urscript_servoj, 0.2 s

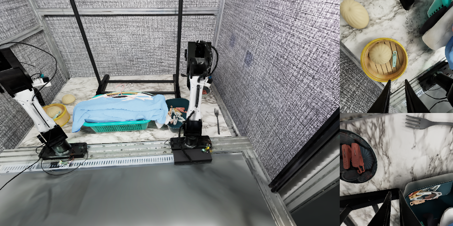R joints -8 107 83 -67 7 92, 334 -369 103, -4 -10 -99, -98 18 2, 15. L joints 45 89 74 -79 15 79, 207 449 157, 12 -25 -96, -56 -82 14, 26. Camera -496 -160 669, 75 -6 -66, -8 -100 0
servoj([-0.1445, 1.8731, 1.4553, -1.1761, 0.1175, 1.6072]) # right
rq_move(213) # right
servoj([0.7860, 1.5580, 1.2883, -1.3849, 0.2673, 1.3712]) # left
rq_move(183) # left

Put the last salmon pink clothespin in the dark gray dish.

servoj([-0.0710, 1.7173, 1.2889, -1.1392, 0.0596, 1.7920]) # right
rq_move(214) # right
rq_move(182) # left
